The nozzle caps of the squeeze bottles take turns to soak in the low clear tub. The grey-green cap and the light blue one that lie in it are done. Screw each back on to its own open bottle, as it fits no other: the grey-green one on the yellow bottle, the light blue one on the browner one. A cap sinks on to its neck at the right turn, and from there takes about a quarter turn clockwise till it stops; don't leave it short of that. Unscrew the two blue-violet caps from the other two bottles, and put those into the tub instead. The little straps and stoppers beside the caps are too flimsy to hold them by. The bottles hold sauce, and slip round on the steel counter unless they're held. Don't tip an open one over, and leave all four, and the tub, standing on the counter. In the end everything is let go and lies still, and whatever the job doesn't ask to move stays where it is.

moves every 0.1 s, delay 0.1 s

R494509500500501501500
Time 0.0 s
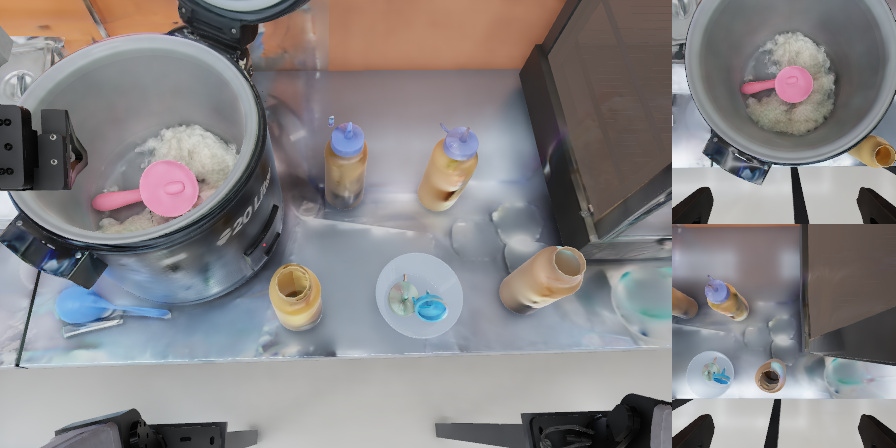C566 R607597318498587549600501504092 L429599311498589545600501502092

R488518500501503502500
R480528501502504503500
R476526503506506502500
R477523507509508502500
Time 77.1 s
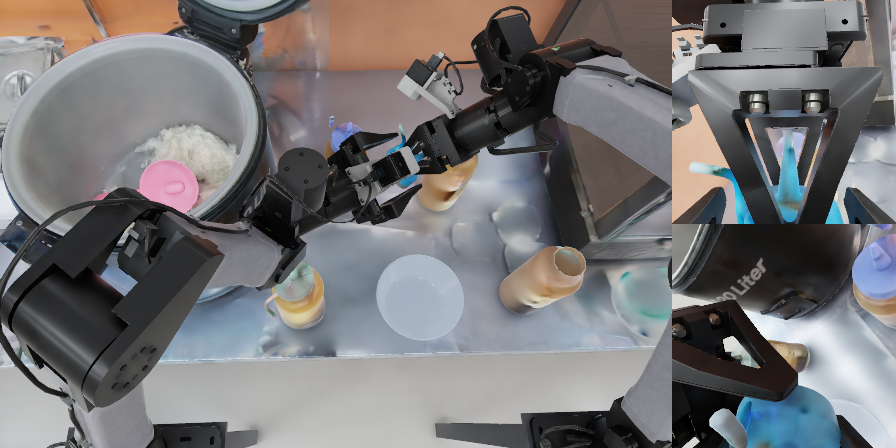C566 R527644336426566489550565558056 L530640336584514553545539420076

R499496501
R504492502 L491498495
R509488502 L483497489
R519484499504498498490 L486502480499500499517
R530480498507497496490 L495496475499501497516
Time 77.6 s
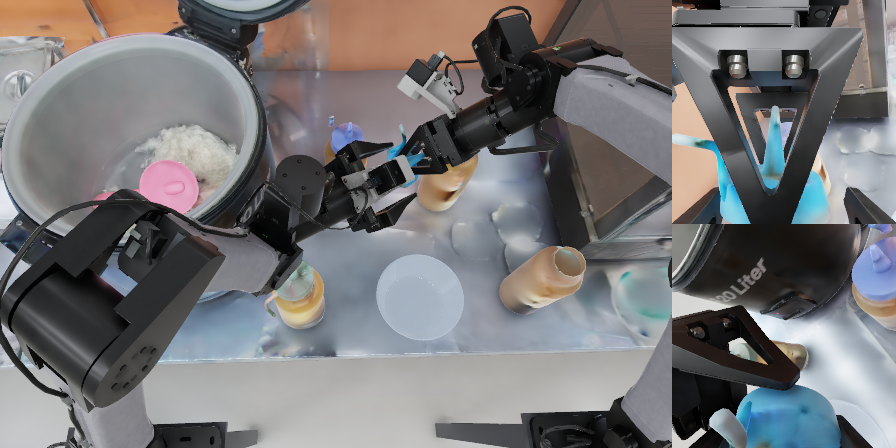C566 R528644336426567490549564560056 L528645333583519553544537418080

R537478494511495493490 L515490482501500494508
R539475490514493492490 L530490488501498492500
R540475486515492491490 L540494493500497491500
R529483485510493492490 L529497501499496492500
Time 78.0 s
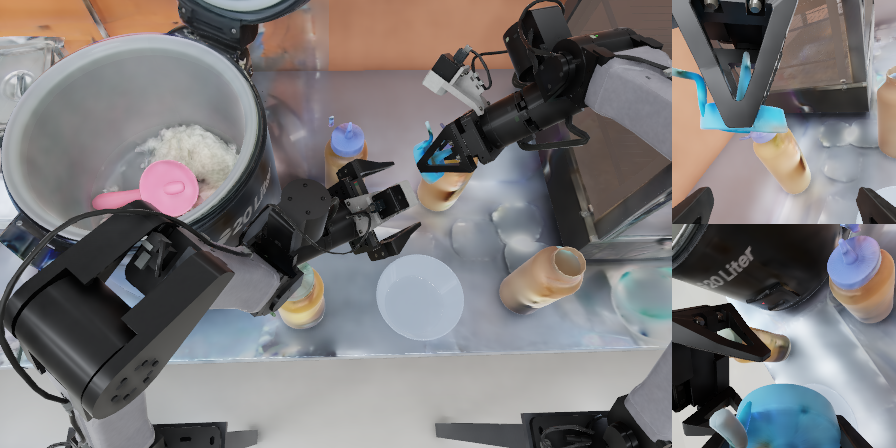C566 R538641337430571494550554568056 L532649326584520550541535416091

R527493482507492491490 L527501505498493492500
R526500481506490490490 L529500505499492491500
R529501479507489488490 L538502502499491490500
R524496483506492491490 L529499500499493491500
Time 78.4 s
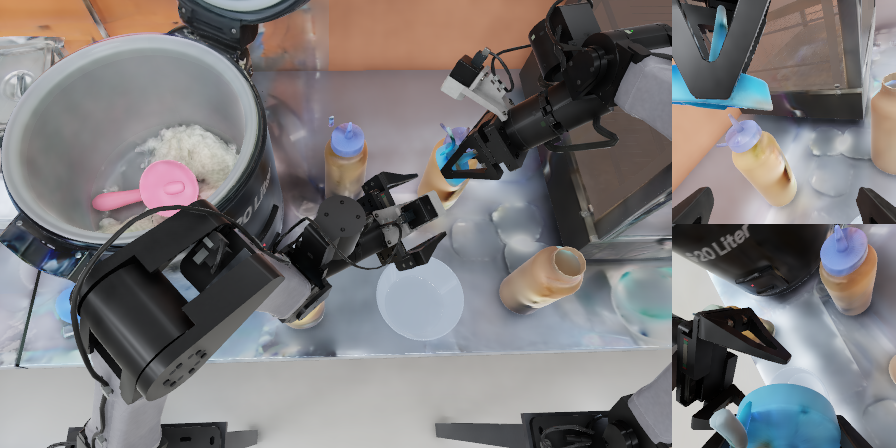C566 R546640334436577496547544577056 L542654324584520551544531416091

R522495482507490491490 L526499500499492490500
R522497481507489491490 L526498501499490488500
R526501479506487490490 L534503499499490487500
R521499482504491492490 L526500497499492489500
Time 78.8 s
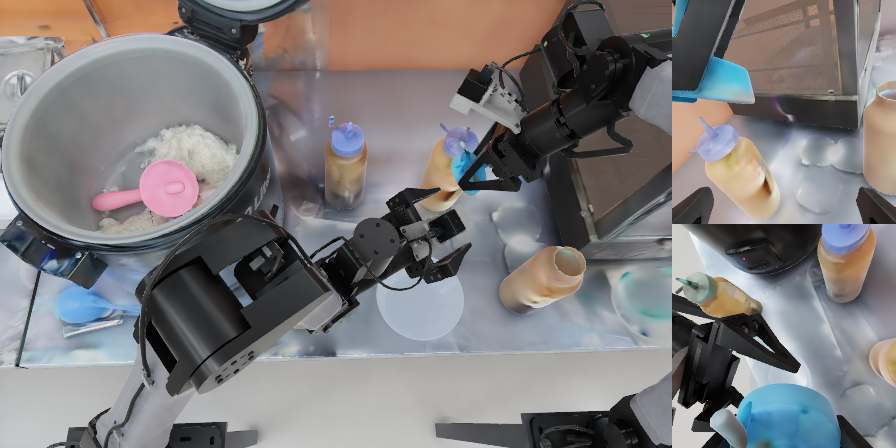C566 R551641332443582496542533584056 L552659322582518554549527417091

R521499483504490492490 L524501494498492489500
R521499481505489491490 L523500495498491488500
R524499479505487490490 L529505492498490487500
R521497481503490492490 L523504492498492489500
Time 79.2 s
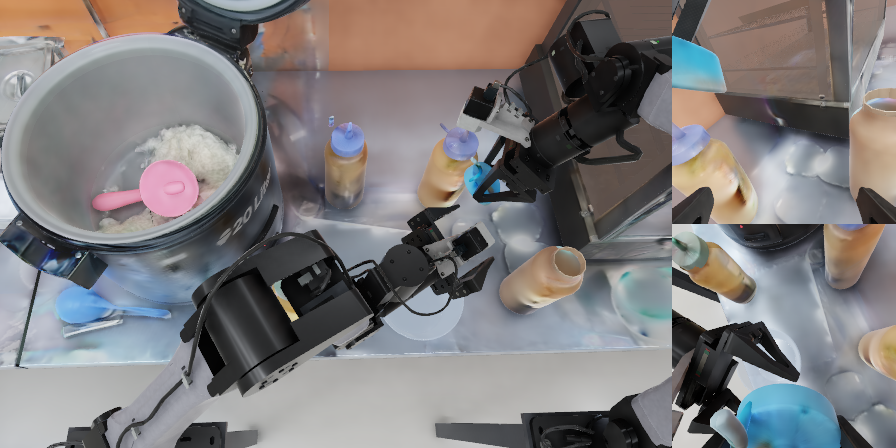C566 R556644329450586495535525590056 L561664318581515557554522419091

R521496481503489492490 L522506489498492489500
R523497480503488491490 L522505490497491487500
R526498477503486490490 L526508488497490486500
R522497479502489491490 L520506489497492488500
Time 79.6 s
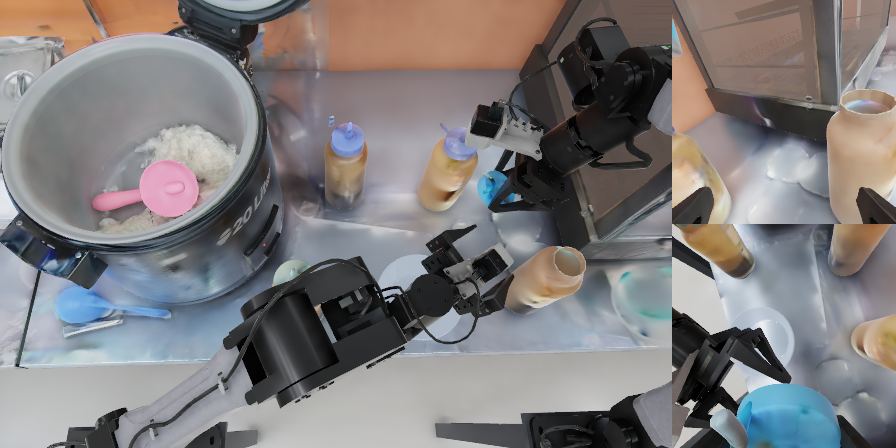C566 R562645326457590495525518595056 L569671312579512560558517420091

R523496478502488491490 L519507487497492488500
R525495477502487490490 L518508488497491487500
R528495476502485490490 L521511486497491486500
R535493473503482488490 L521517481497492487500
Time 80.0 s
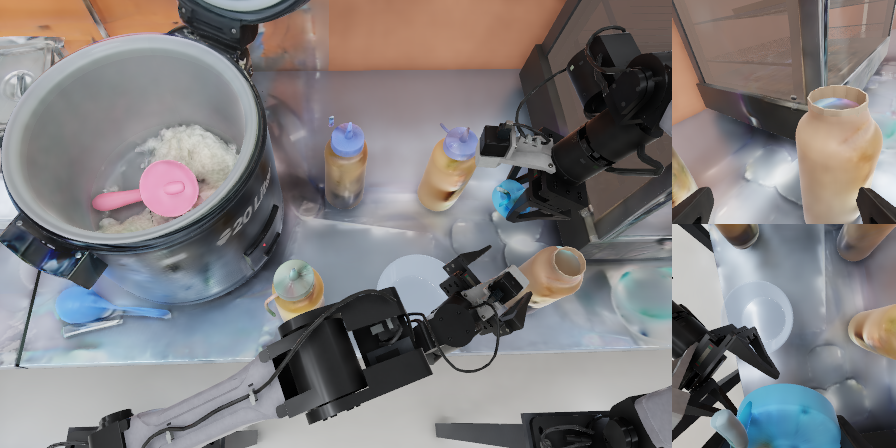C566 R567646323464593495514511598056 L577676306577508563563511423091

R540493470503479486490 L521518480497492488500
R544491468503477484490 L514512487498493490500
R545489468503476483490 L508507493498494492500
R545488469503475482490 L501499500499495493500
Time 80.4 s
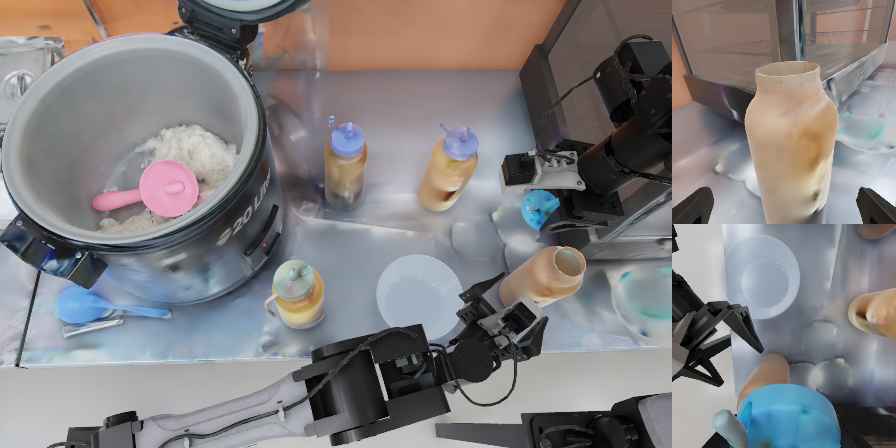C566 R578645319476597496496503600056 L584685298576505565565506424091

R546487469502475482490 L500495504499496494500
R544490473503476482490 L499494503499497494500
R543492477504478483490 L500495503499497494500
R530495481502484487490 L499495503499497495500
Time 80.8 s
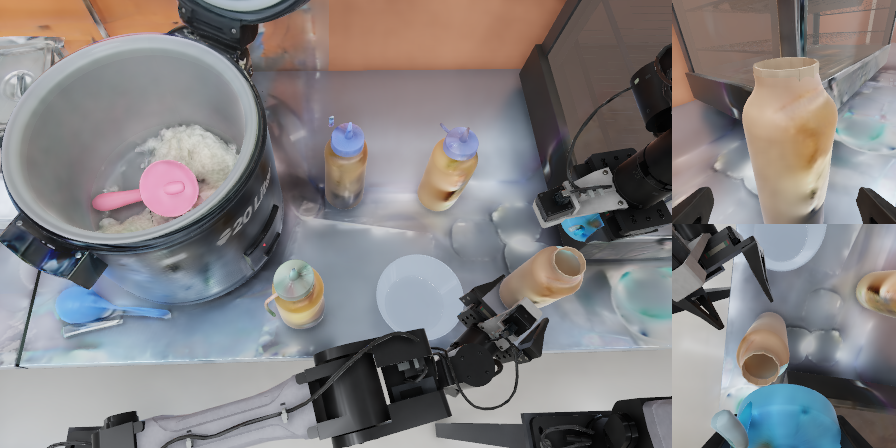C566 R590642314491600501473497596056 L584685298575504567566505425091

R519503488501490491490 L500495502500497495500
R511511492500495494490 L499497501500498496500
R509515494500498496490 L500498500500499497500
R508512497501499497490
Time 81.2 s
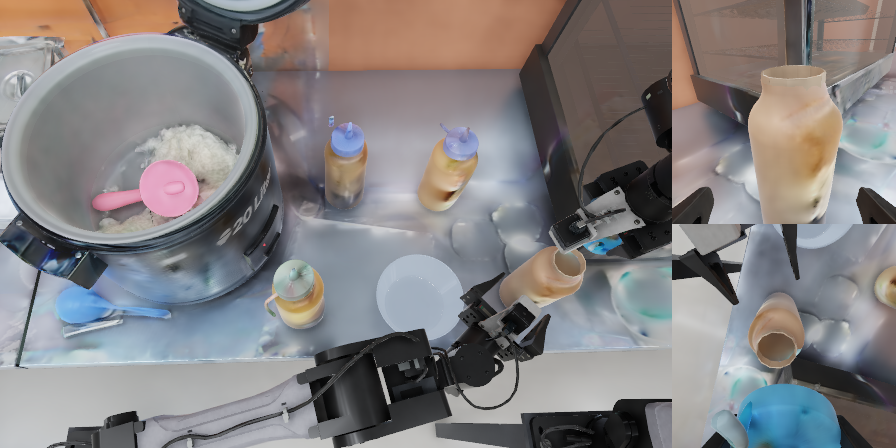C566 R595645311498600500462499593056 L584684299573501568568502427091

R507507499502500497490
R506505498
R504505496500501498490
R503505494
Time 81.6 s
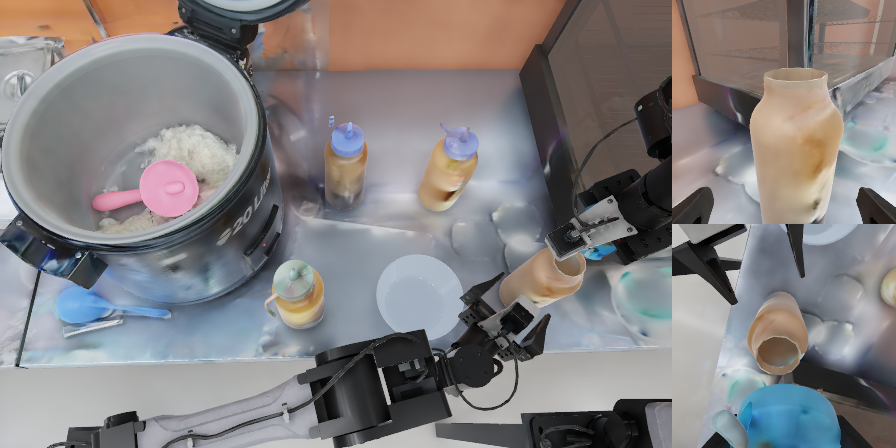C566 R595649311499600501461499592056 L584684299573500569569501427091

R503505494498501499490
R502504494498502499490
R502502495
R503502494
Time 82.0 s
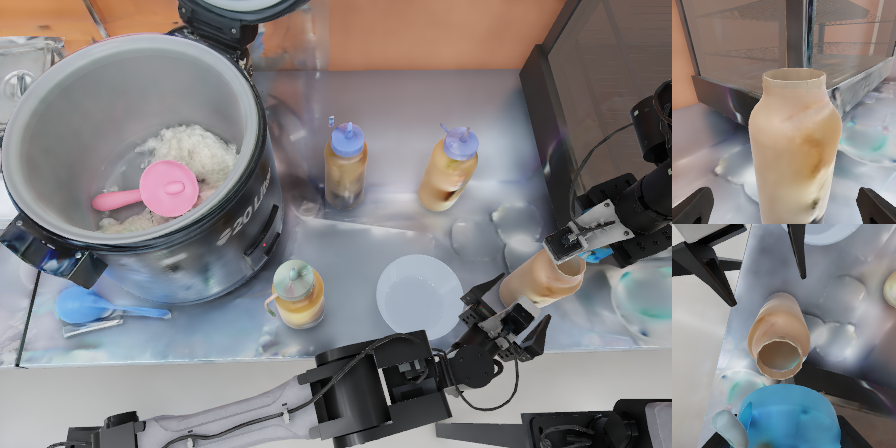C566 R595650310499600501461499592056 L584684299573500568568501427091

R503501494
R503500494
R502500495
R502500495
R503500495
R502500495
R502499496
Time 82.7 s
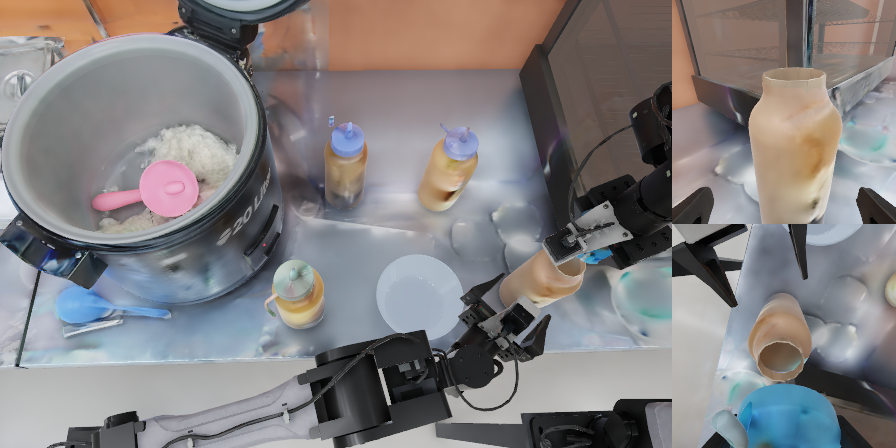C566 R595651310499600500461499592056 L584684299573500568568501427091

R502499496
R501499496
R501499496
R500499497
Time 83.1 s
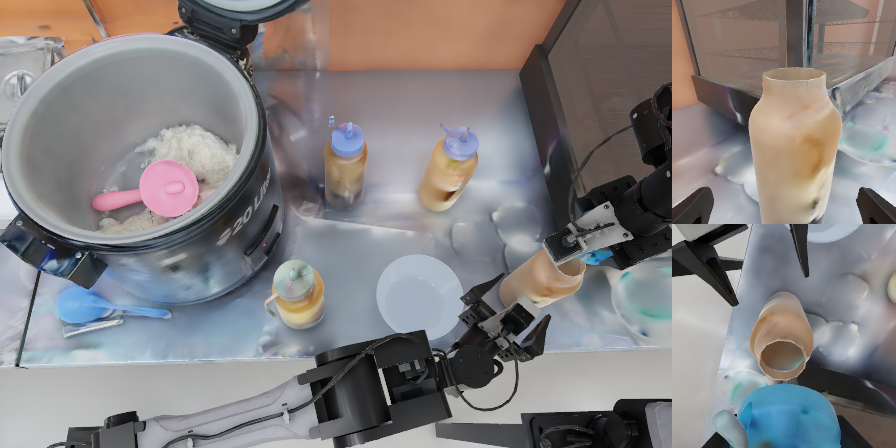C566 R596651310500600500462500592056 L584684299573500568568501427091

R500499497
R500499497
R500498498
hold
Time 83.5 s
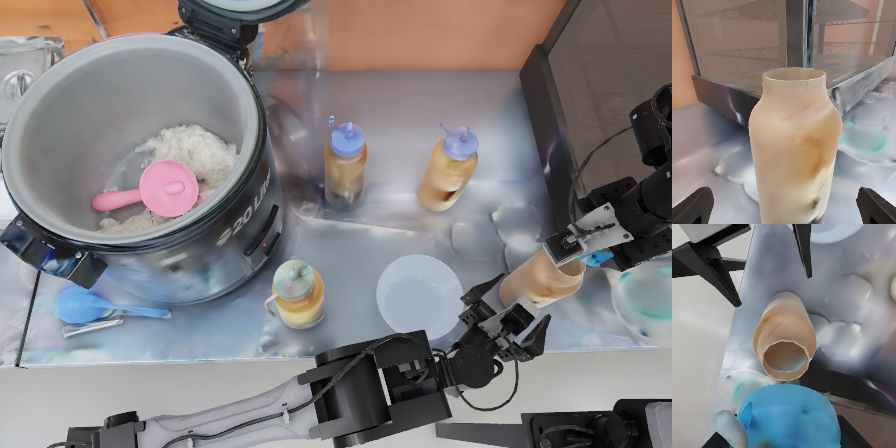C566 R596651309500600499462501593056 L584684299573500568568501427091

hold
hold
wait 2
L504502502500499500500
L507503505500498499500
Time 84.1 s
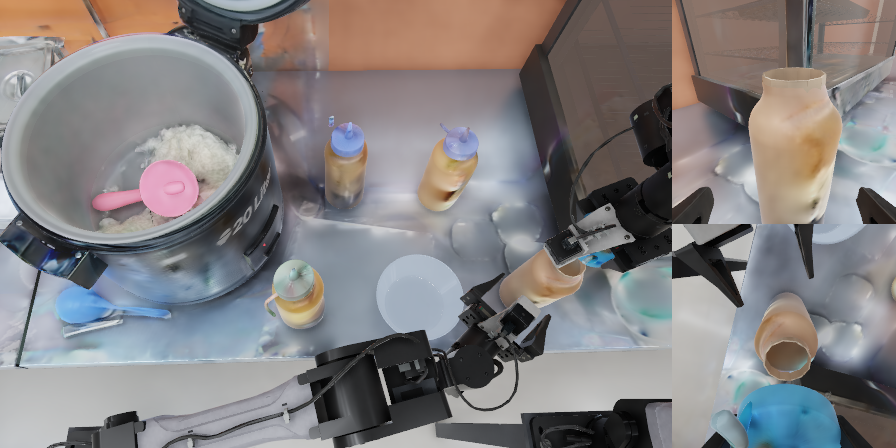C566 R596651309500600499462501593056 L584684299573500568568501427091

L510506506500497499500
L509510507500496500500
L507513509500494502500
L506515509500494504500
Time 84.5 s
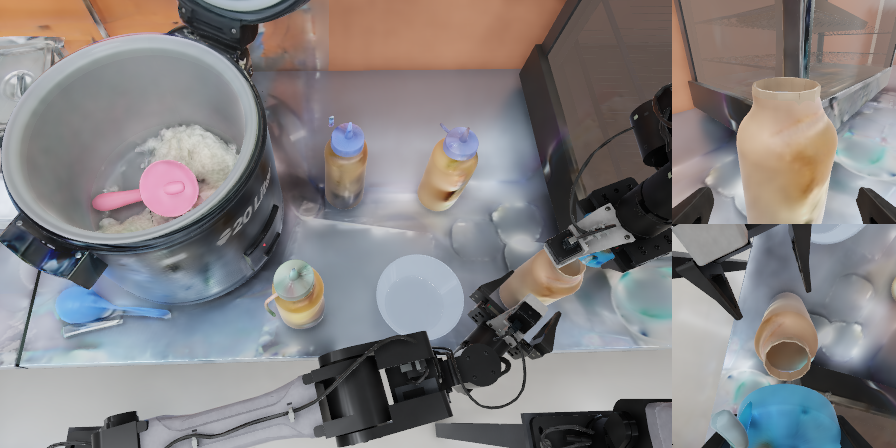C566 R596651309500600499462501593056 L588683300572496569569499428091

L505516509500493504500
L505516509500493505500
L504517509500494506500
L503518508500494507500
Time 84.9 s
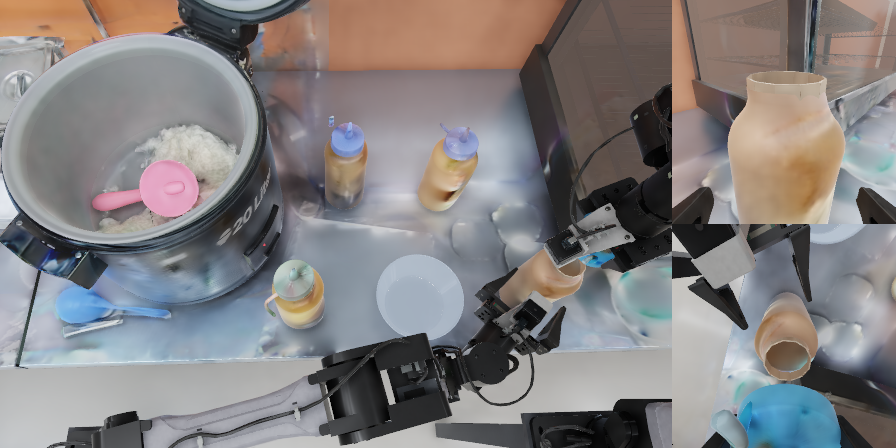C566 R596651309500600499462501593056 L591685303570495572572498430091

L503516508501494506500
L502515509501494505500
L502516509501494505500
L501515509501494506500
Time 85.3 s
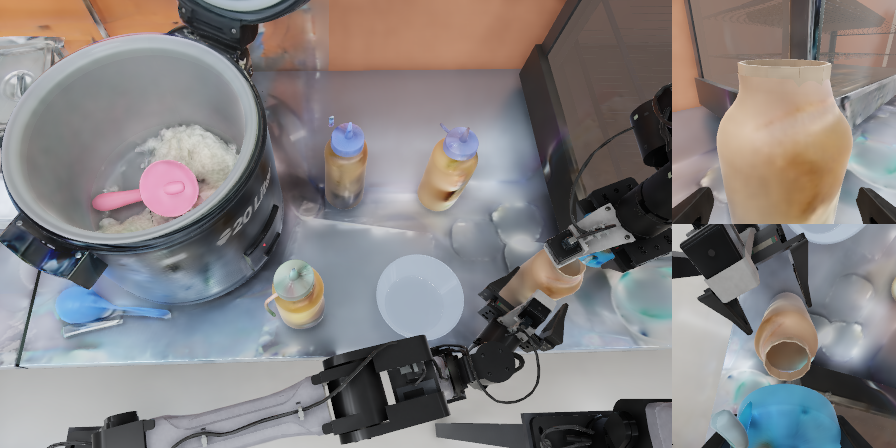C566 R596651309500600499462501593056 L594688304567494574574498432091

L502515509500494506500
L501514510500494506500
L502514510500494505500
L501515511501494505500
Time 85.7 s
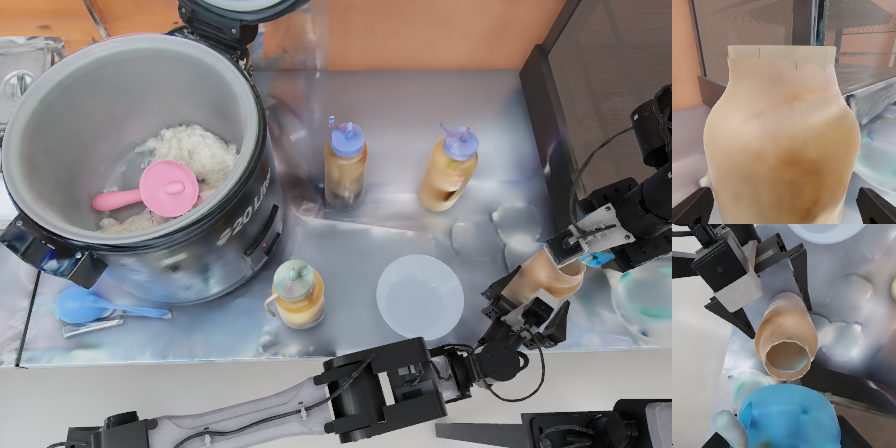C566 R596651309500600499462501593056 L596690306565494575575498434091

L501517511501494506500
L500517511500494506500
L498515510500495506500
L498512510500495506500
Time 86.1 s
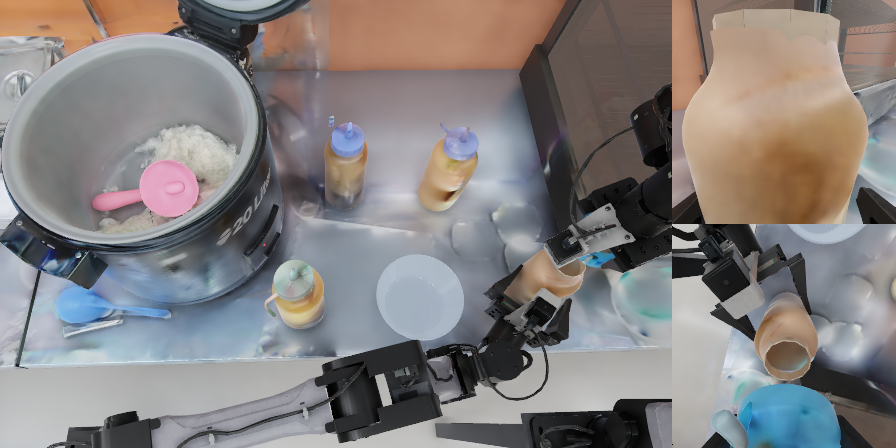C566 R596651309500600499462501593056 L597692307564493577577498436091

L499511511500495505500
L499508509500495503500
L498505506500496502500
L497505505500497503500
